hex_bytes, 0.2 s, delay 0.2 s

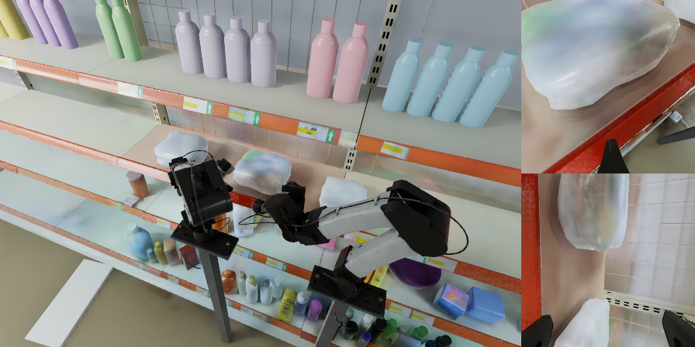R 98 696 617, 7 32 95, 5 -95 32, 92. L -107 757 707, 71 54 46, 55 0 -84, 0. Camera 811, 0 69 72, 100 0 0

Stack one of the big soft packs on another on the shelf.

80D7F87FF80D8147FF0008057D68818067F97FAFFF
